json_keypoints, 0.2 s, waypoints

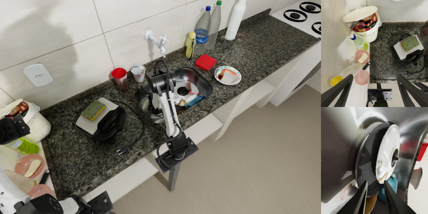R 319 -416 46, 25 -76 -60, 13 -59 80, 36. L 275 271 450, 50 -1 -86, 0 -100 1, 94. Camera -211 -8 967, 49 -30 -82, -55 -84 -1
{"right": {"points": [288.6, -325.3, 117.9, 314.8, -399.9, 23.5, 322.3, -432.7, 67.8]}, "left": {"points": [215.2, 272.3, 554.2, 275.3, 214.6, 450.9, 275.5, 328.4, 450.1]}}

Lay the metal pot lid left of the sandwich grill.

{"right": {"points": [298.7, -321.3, 117.8, 322.1, -407.1, 32.5, 330.4, -434.5, 80.8]}, "left": {"points": [215.1, 272.3, 554.6, 275.1, 214.6, 451.2, 275.4, 328.1, 450.3]}}
